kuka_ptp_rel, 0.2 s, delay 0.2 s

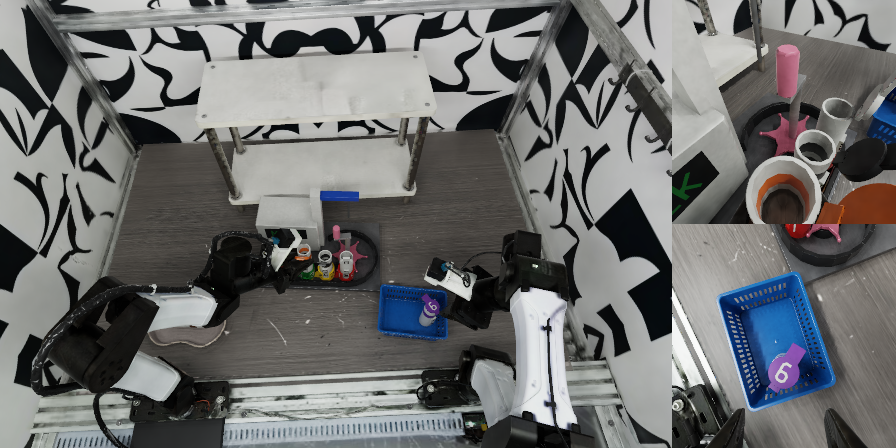R joints -18 49 44 -79 -30 -78, 142 -262 152, 24 43 -87, 89 -46 1, 56. L joints -34 87 24 41 26 9, 278 35 116, 46 -82 -35, -87 -50 1, 32. Camera -144 -34 933, 53 -1 -85, -5 -100 -2

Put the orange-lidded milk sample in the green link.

R: GRIP(55.8)
L: PTP_REL {A1 0.03, A2 1.28, A3 -0.43, A4 1.45, A5 0.03, A6 0.00}
L: GRIP(17.9)
